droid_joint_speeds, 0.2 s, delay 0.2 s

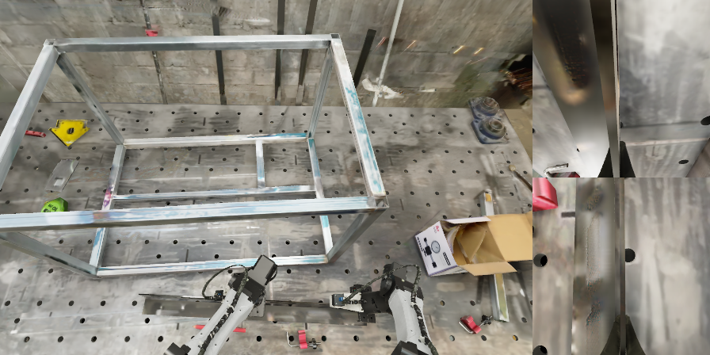R joints -21 112 70 -61 -28 -116, 297 -243 2, -2 50 -86, 100 2 -1, 3. L joints -29 107 70 -50 6 -119, 292 31 9, 0 -11 -99, 100 1 0, 3. Camera 191 16 983, 49 1 -87, 6 -100 2

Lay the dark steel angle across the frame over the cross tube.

[-0.03, -0.19, 0.58, -0.87, -0.06, -0.04, 1.00, -0.04, -0.11, 0.79, -0.96, -0.06, -0.01, 1.00]
